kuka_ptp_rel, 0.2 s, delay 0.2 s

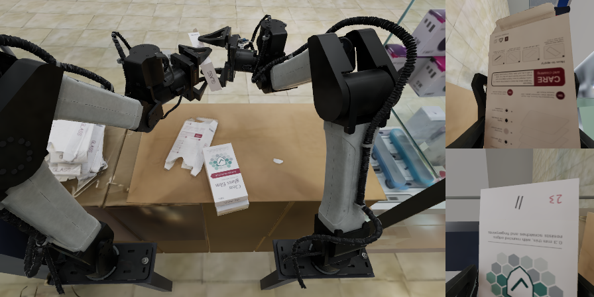R joints 13 122 76 45 -65 90, 471 27 205, 20 98 -1, -2 -1 -100, 92. L joints -20 97 44 47 22 -87, 427 19 206, 74 -66 -8, 4 -7 100, 78. Camera -85 -5 555, 58 -3 -82, -2 -100 2

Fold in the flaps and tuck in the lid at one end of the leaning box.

R: GRIP(83.2)
L: GRIP(75.8)
